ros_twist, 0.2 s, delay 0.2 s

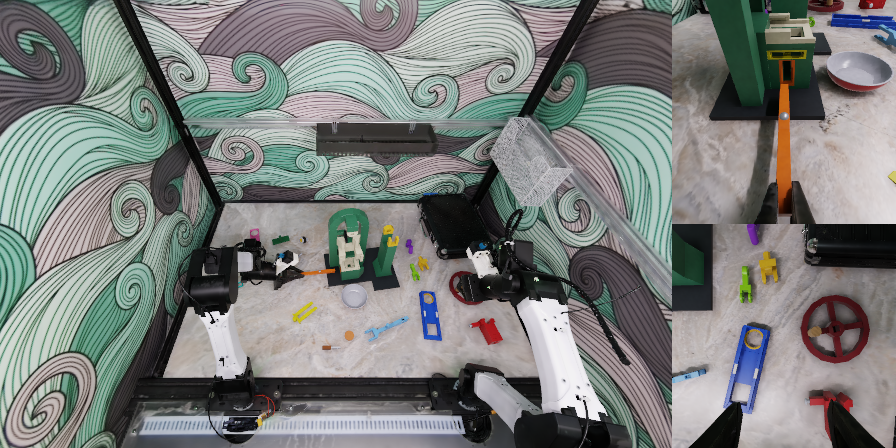R 236 -321 190, 47 6 -88, 13 -99 0, 60. L 362 179 35, 15 -90 -40, -99 -16 -2, 10. Camera -126 57 887, 64 0 -76, 0 -100 0

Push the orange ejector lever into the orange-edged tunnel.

right_twist: {linear: {x: 0.000, y: 0.000, z: 0.000}, angular: {x: 0.00, y: 0.00, z: 0.00}}
right_gripper: {position: 0.060}
left_twist: {linear: {x: -0.001, y: 0.003, z: -0.001}, angular: {x: -0.01, y: 0.01, z: 0.00}}
left_gripper: {position: 0.000}
